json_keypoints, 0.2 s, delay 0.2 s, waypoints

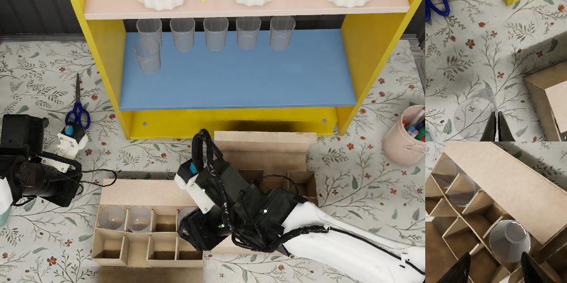R 223 26 95, 14 56 -82, 62 -69 -36, 57. L 313 276 78, 30 -16 -94, -41 -91 2, 2. Camera 2 -8 869, 46 0 -89, -1 -100 0
{"right": {"points": [205.6, -41.4, 192.9, 198.9, 52.1, 108.7, 246.8, -1.0, 80.9]}, "left": {"points": [277.3, 294.4, 191.0, 308.8, 265.8, 78.2, 317.9, 285.7, 77.8]}}

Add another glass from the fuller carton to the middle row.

{"right": {"points": [204.4, -42.6, 195.4, 198.1, 51.8, 112.2, 246.3, -0.9, 84.1]}, "left": {"points": [281.8, 295.8, 189.0, 318.3, 267.8, 77.7, 326.8, 286.1, 77.7]}}
